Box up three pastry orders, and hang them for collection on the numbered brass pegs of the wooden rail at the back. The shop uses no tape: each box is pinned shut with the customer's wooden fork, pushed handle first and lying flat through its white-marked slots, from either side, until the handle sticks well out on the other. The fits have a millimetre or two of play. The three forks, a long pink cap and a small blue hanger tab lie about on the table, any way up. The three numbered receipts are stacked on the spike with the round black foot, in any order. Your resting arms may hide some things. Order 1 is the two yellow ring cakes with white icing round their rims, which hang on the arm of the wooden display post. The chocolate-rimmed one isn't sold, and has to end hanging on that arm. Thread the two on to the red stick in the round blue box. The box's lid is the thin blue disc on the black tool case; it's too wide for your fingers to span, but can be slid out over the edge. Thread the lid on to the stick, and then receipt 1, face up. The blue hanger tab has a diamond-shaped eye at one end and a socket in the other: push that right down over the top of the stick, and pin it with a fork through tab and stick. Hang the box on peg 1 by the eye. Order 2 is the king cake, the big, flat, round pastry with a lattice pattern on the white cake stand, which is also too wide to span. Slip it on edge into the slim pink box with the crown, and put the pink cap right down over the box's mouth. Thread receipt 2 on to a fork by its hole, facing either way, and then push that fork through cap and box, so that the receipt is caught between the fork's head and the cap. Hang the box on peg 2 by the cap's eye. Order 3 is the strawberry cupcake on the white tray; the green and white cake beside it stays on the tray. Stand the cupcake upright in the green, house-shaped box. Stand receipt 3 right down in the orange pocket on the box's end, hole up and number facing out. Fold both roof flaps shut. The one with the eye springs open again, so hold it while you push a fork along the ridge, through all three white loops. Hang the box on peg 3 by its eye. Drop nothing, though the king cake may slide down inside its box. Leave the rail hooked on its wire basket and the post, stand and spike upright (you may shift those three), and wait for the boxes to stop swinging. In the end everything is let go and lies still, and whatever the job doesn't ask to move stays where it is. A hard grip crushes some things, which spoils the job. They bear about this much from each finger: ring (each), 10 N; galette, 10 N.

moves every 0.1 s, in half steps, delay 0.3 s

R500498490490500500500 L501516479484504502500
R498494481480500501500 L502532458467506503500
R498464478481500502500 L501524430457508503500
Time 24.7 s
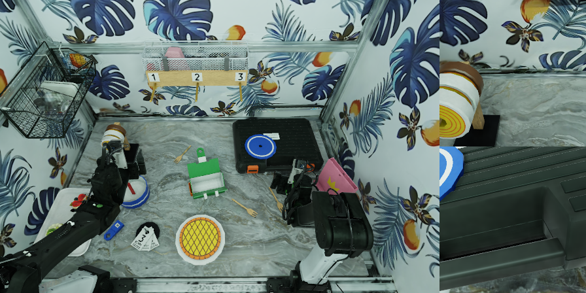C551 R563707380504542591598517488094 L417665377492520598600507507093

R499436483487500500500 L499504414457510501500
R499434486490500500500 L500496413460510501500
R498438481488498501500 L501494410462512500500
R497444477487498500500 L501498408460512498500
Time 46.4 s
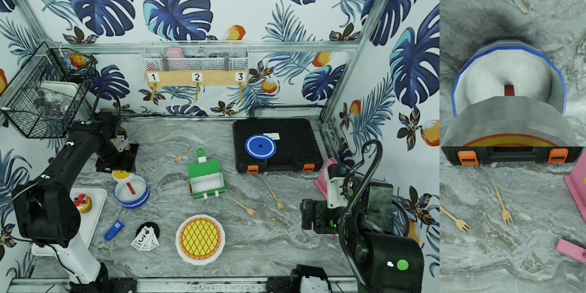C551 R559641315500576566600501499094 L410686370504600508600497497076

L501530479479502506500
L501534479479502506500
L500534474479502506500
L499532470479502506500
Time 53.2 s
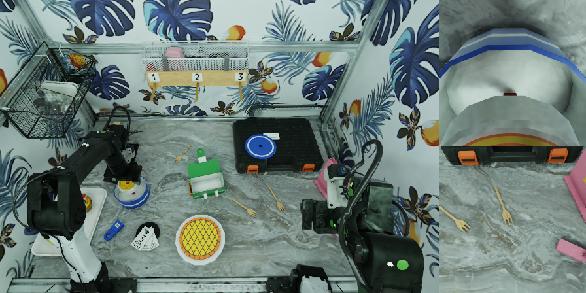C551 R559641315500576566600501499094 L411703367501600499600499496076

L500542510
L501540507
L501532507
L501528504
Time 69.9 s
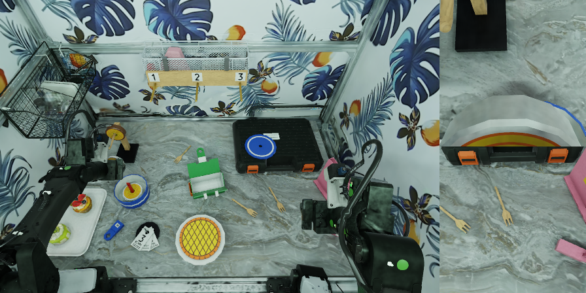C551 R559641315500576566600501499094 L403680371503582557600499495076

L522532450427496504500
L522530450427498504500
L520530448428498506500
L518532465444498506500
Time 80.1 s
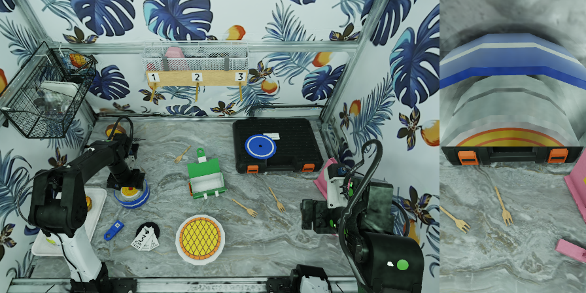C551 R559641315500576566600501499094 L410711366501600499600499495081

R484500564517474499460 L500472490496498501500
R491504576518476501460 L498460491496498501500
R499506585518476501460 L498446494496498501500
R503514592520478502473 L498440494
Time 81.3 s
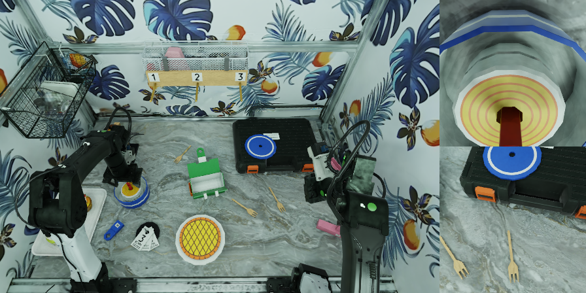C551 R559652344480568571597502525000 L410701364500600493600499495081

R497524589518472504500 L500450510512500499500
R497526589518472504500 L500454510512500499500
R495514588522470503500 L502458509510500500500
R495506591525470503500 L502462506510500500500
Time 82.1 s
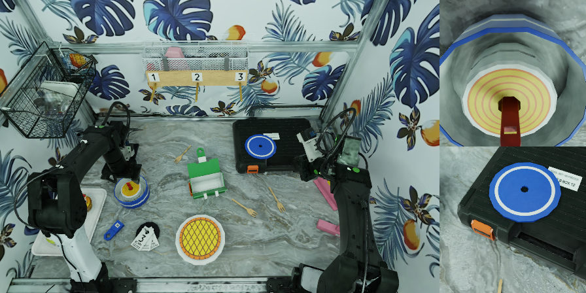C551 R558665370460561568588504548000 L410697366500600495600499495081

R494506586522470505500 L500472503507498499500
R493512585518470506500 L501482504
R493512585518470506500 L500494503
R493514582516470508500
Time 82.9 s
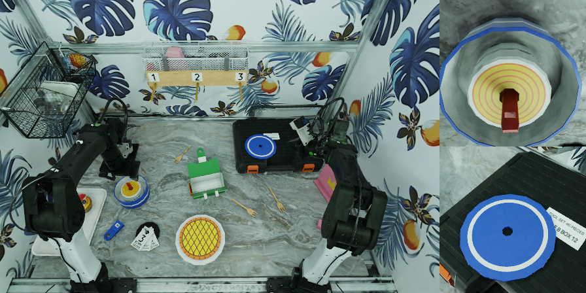C551 R559677397441553561574504568000 L411692366501600499600499495081

R489516547507478509500
R492520557505478509500
R490522536500482510500
R487518526499482508500
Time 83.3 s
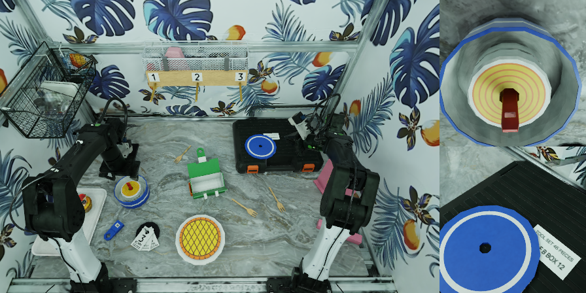C551 R560681408435549558567500574000 L411692366501600499600499496081

R485512520499484508500
R486510524502484509500
R485514517499486508500
R485514510496488508500
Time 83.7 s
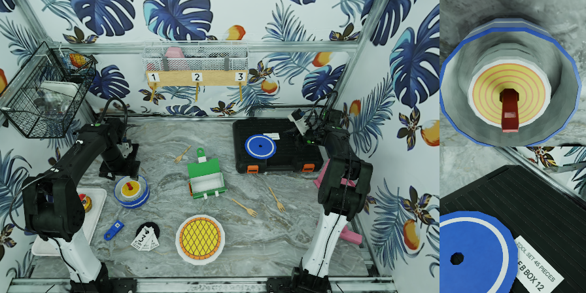C551 R561684416431547555563500578000 L411692366501600499600499496081

R486512508496490508500
R486508508499490508500
R486508508499490508500
R486510508498490507500
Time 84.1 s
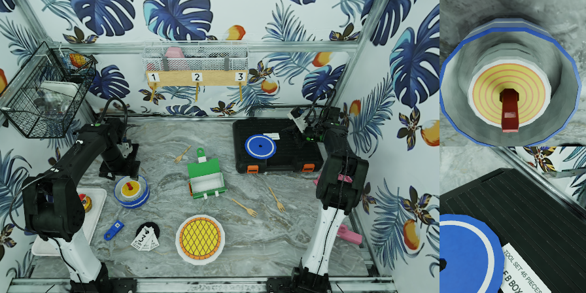C551 R561686419429546554560499580000 L411692366501600499600499496081

R487508510498492507500
R487506503498492507500
R488504497496494508500
R488504494496494508500
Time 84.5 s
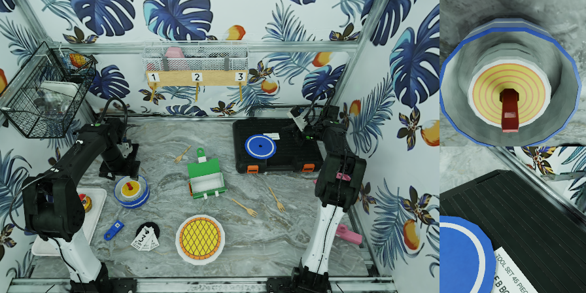C551 R561687422428545553558498581000 L411692366501600499600499496081

R488504494496494508500
R488504494496494508500
R488504494496494508500
R489504496497496505500
R492504496498496504500
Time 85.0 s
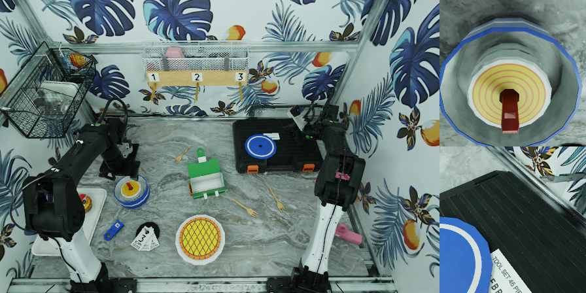C551 R561687422428545553558498582000 L411693366501600499600499496081

R495500497
hold
hold
hold
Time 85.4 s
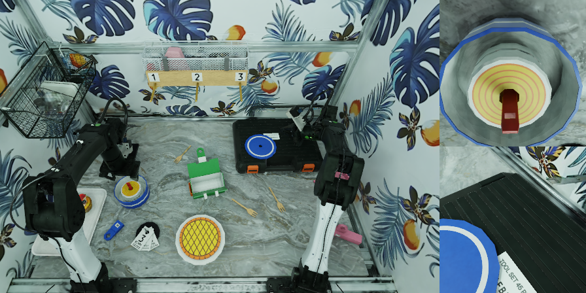C551 R560688422425544550556501583000 L411693366501600499600499496081

hold
R496506511
R491514520
R479526532499498498500
R467538539497496500500
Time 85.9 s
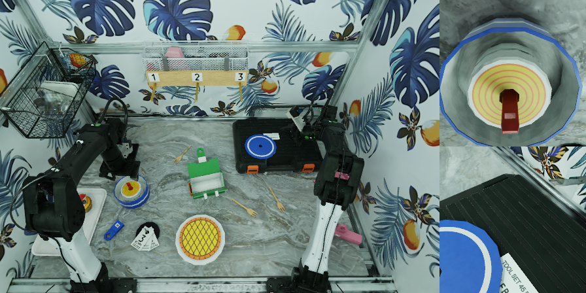C551 R560687422425543550556501583000 L411693366501600499600499496081

R465542540499496498500
R470540534499498498500
R484528525
R496520521503502498500
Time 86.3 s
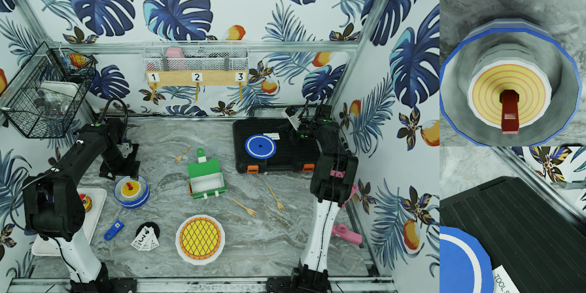C551 R555692427423543547552500585000 L411693366501600499600499496081

R501518520506504495500
R502514516506504495500
R499520508
R498526501499504498500
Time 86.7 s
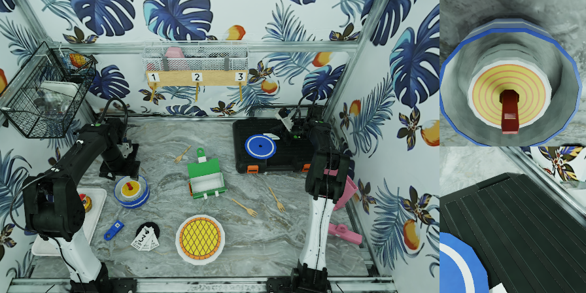C551 R551696429422543546551500586000 L411693366501600499600499496081

R498530497496504498500
R498524497496504498500
R496520495
R497520492496504498500
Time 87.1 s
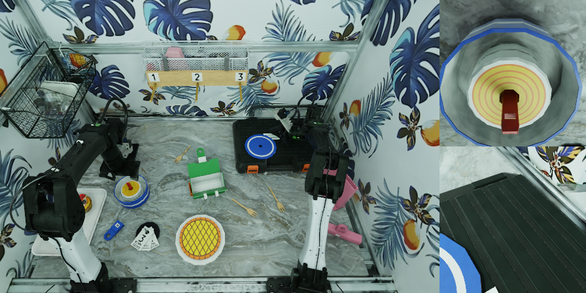C551 R551698430422542546551499586000 L411693366501600499600499496081

R497516490496504498500
R501506494498504497500
R501506494495506497500
R502506493493506495500
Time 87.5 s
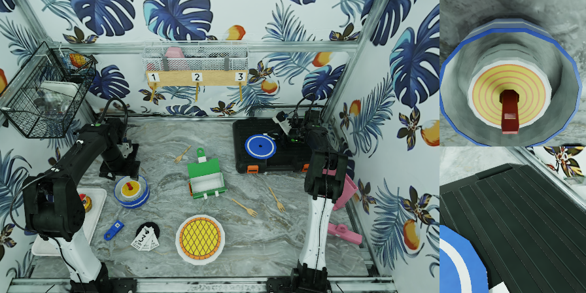C551 R550701429421541546550499587000 L411693366501600499600499496081

R502506493493506495500
R502506493493506495500
R502506493493506495500
R502506493493506495500
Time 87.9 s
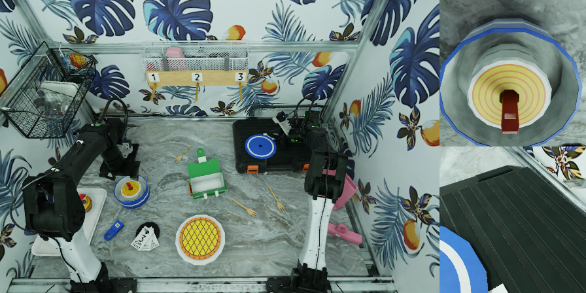C551 R550701429421541546550499587000 L411693366501600499600499496081

R502506496495504497500
R503506498
R503506500
R502506499
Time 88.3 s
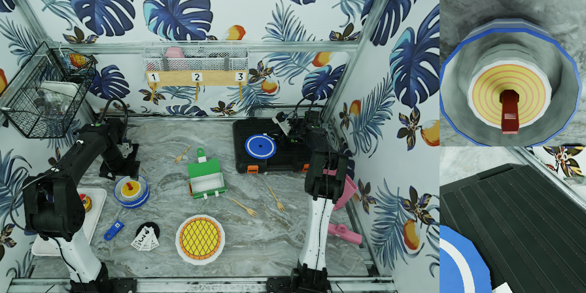C551 R549701428422542547551499586000 L411693366501600499600499496081

R502506499
R502504499
R502504499
R502504499
R502504499
R502504499
R502504499
R502504499
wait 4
R500502500502500499500
R496502501
R491502495504500499500
R484504490
R479504483
R475504484
R471506480
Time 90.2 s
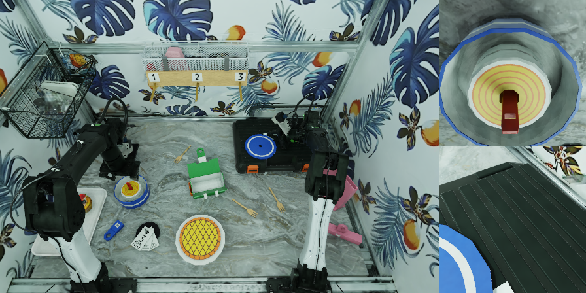C551 R549701428423543548552498585000 L411693366501600499600499496081

R468504479
R467504478
R464504477
R466506476
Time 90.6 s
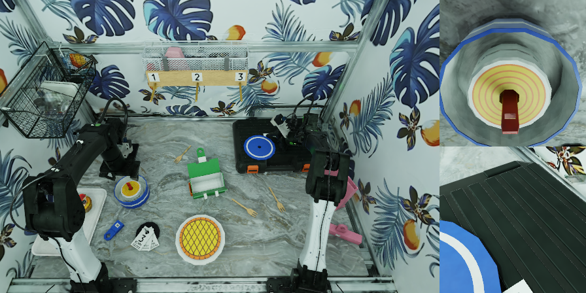C551 R548701425424543549553497585000 L411693366501600499600499496081

R466504476
R466504476498496504500
R465504474497496505500
R465504474497496505500
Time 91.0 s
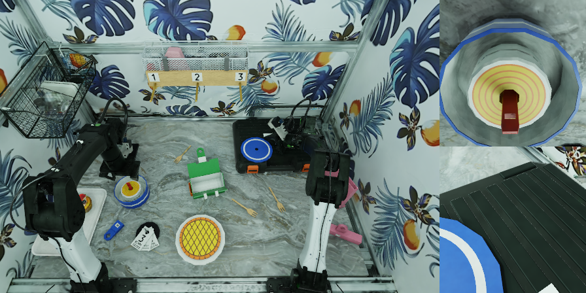C551 R545701421425544549553497585000 L411693366501600499600499496081

R465504474498496504500
R465504474
R465504474
R470504481
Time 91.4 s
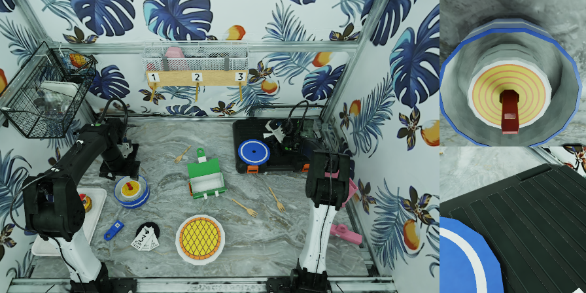C551 R542701418424544549553497585000 L411693366501600499600499496081

R472504484
R474504483497496505500
R472504481495496504500
R474504483495496504500
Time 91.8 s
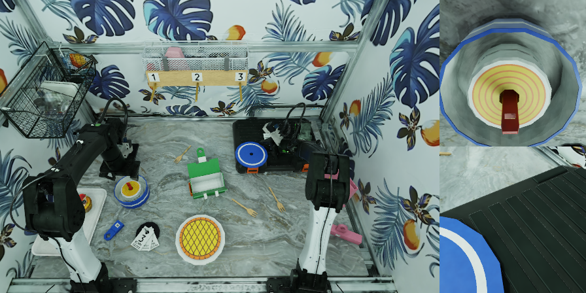C551 R539701415424544549553497585000 L411693366501600499600499496081

R474506480495496504500
R475506479495496504500
R478506482495494504500
R480506488495494504500
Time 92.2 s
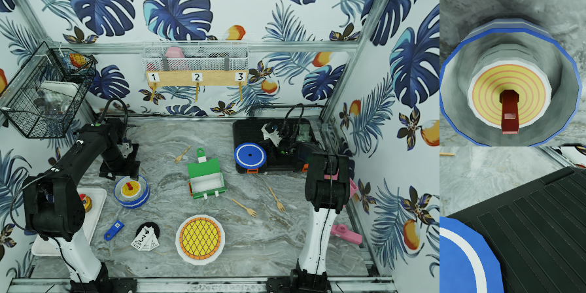C551 R538701414425544549553497585000 L411693366501600499600499496081

R481506489497494505500
R483506491497496505500
R483506491497496505500
R481506489497494505500
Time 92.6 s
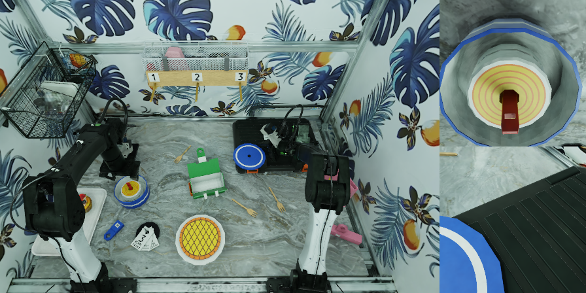C551 R537701413425544549553497585000 L411693366501600499600499496081

R484506490497494502500
R485506491497496502500
R492506493
R498506497
R500506497
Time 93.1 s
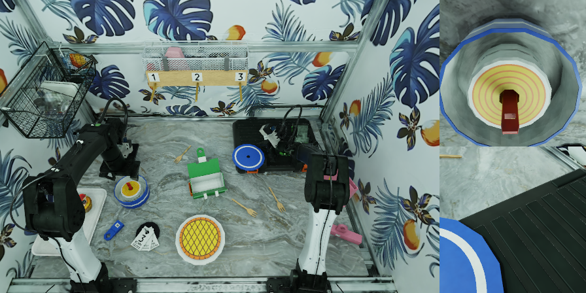C551 R535701412423543547552499586000 L411693366501600499600499496081

R500504497
R500504497
R502504499
hold
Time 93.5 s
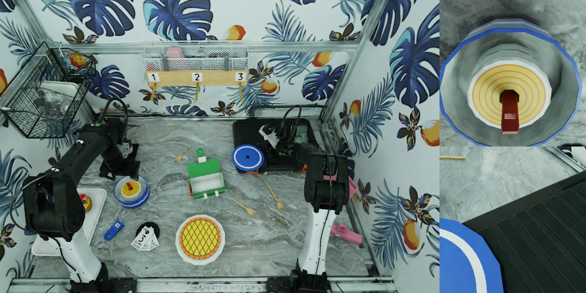C551 R535701412423543547551498586000 L411693366501600499600499496081

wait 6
R505516503496500501500
R511526507491498502500
R514520512490498503500
R518514516490500503500
R522474518496504501500
R525436521503508500500
R521418527509516508500
R516400533516522518500
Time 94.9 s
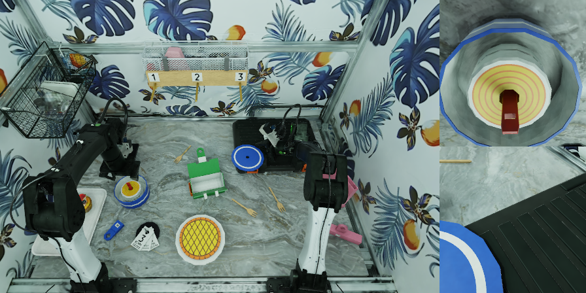C551 R535701412420543543549505587000 L411693366501600499600499496081

R510390525521532527500
R510382523524536534500
R510378515527540537500
R504374515529540540500
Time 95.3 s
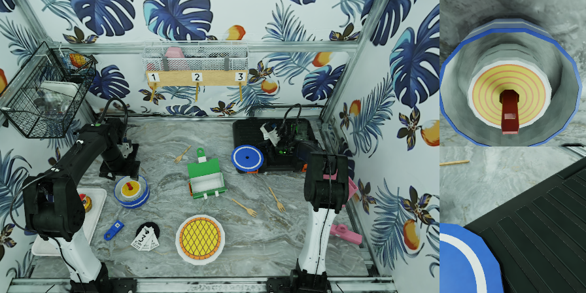C551 R535701411422544545557517581000 L411693366501600499600499496081

R499372511531540542530
R495374507529540543530
R497376505529540543520
R502386503526542543500
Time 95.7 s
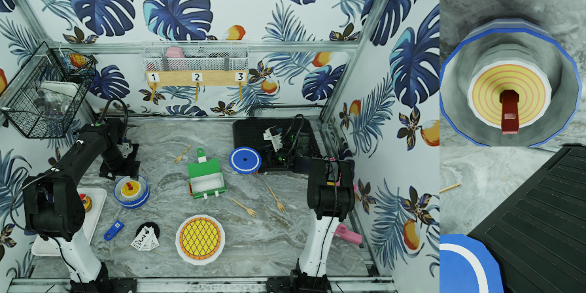C551 R535700405427535559569533565009 L411693366501600499600499496081

R504386502526542546500
R503388498526542546500
R501392494524542547500
R501396492523542545500
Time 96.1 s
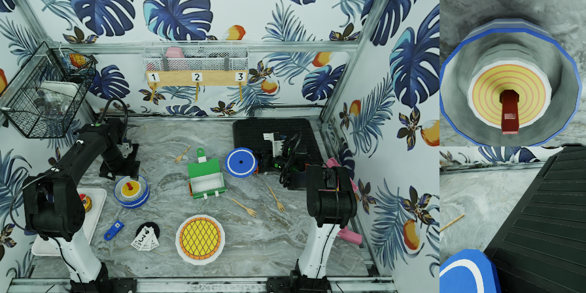C551 R533697400436526573574548547029 L411693366501600499600499496081

R503398490523542545500
R508396491524544547500
R511396491527546547500
R511396491527546547500
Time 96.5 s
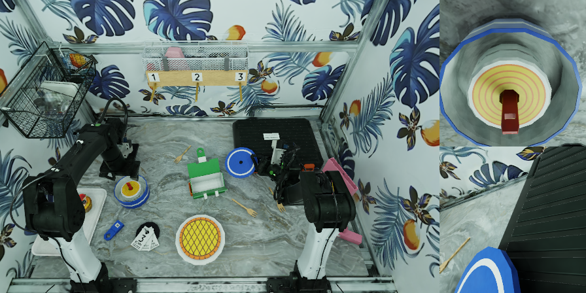C551 R530698394448522583571565528029 L411693366501600499600499496081

R511400491528546549500
R513400490528548549500
R513394490531550549500
R513394490531550552500
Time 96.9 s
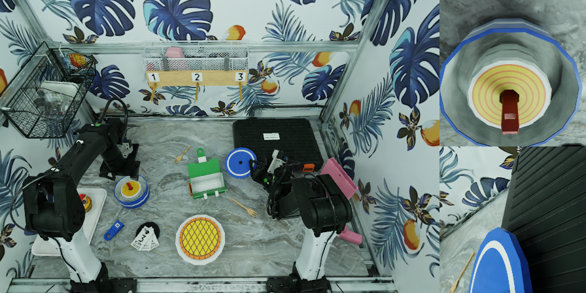C551 R528700388463522590563577507029 L411693366501600499600499496081

R513398490532552554500
R513406490531552555500
R510414487529552556500
R512420486526552559500
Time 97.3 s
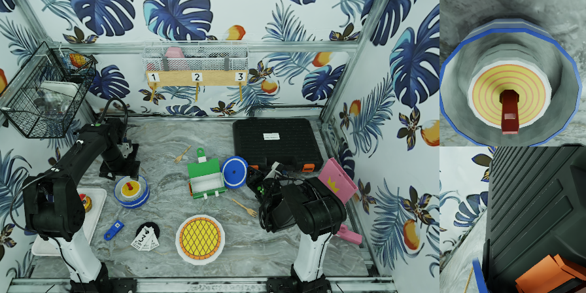C551 R527702382480523595551585490029 L411693366501600499600499496081

R509426483524554560500
R508432481521554559500
R505440481519552556500
R504448482516548556500
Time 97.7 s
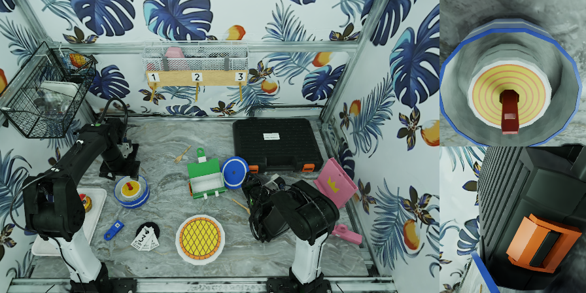C551 R525703376498523597533592479029 L411693366501600499600499496081

R506446498519538546500
R492436516524524540500
R481428530529514536500
R470424534529506533500
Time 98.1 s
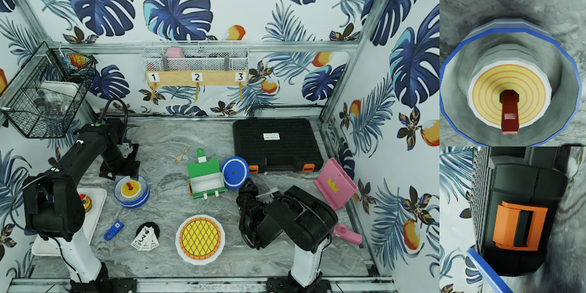C551 R524704369513527595513595472029 L411693366501600499600499496081

R473432537528504529500
R479442537524502524500
R484448541523502520500
R484446541525502521500
